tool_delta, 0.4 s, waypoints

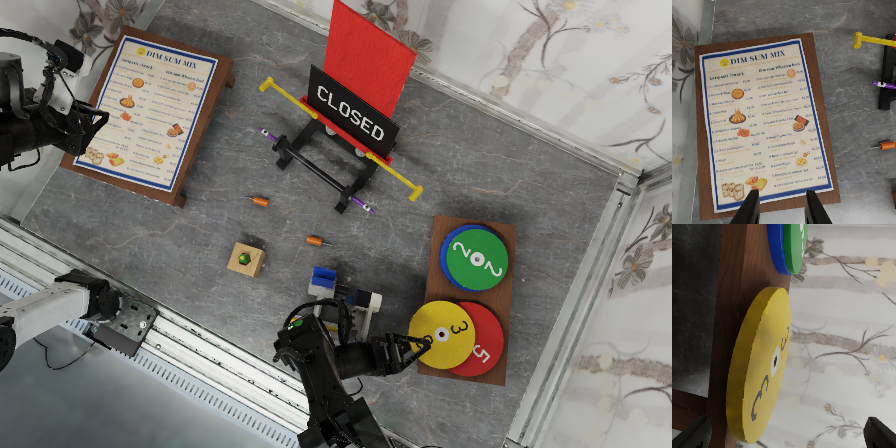R 131 890 -61, 96 23 18, 21 -97 11, 93. L -390 730 310, 25 82 51, 90 0 -44, 29. Camera 1022, -1 98 18, 100 1 0

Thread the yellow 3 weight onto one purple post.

R507501512502503507501 L500500500500500500501
